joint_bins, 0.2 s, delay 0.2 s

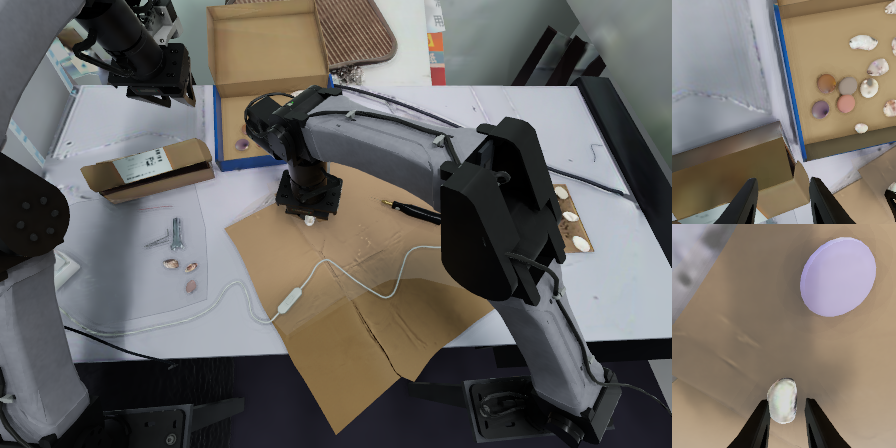R joints 44 140 118 -68 1 57, 340 15 18, 0 0 -100, -25 -97 0, 27. L joints -9 134 139 -80 3 -4, 499 227 155, 23 -7 -97, -11 -99 5, 39. Camera 61 7 564, 42 -6 -90, -7 -100 3

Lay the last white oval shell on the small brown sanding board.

128 128 128 128 128 128 52 128 128 128 128 128 128 104
